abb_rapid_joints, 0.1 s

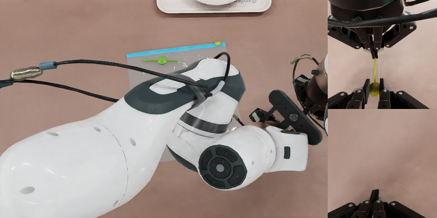R joints 56 4 -19 -159 6 163 83, 308 -299 45, 0 0 -100, -77 -64 1, 2. L joints -91 54 24 -93 38 180 -67, 261 -244 50, 42 -51 -75, -78 -62 -1, 20. Camera -1 0 865, 35 3 -94, 3 -100 -2
T_ROB_R: MoveAbsJ [56.1,3.8,-18.7,-159.3,5.9,162.8,83.0], vmax, fine, tool0;
T_ROB_R: g_MoveTo 2.3;
T_ROB_L: MoveAbsJ [-91.1,53.5,23.9,-93.0,37.9,179.8,-67.4], vmax, fine, tool0;
T_ROB_L: g_MoveTo 20.2;

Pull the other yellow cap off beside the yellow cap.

T_ROB_R: MoveAbsJ [56.1,3.8,-18.7,-159.3,6.0,162.7,83.0], vmax, fine, tool0;
T_ROB_R: g_MoveTo 0.0;
T_ROB_L: MoveAbsJ [-99.5,50.7,30.8,-100.9,37.4,181.1,-74.2], vmax, fine, tool0;
T_ROB_L: g_MoveTo 0.2;
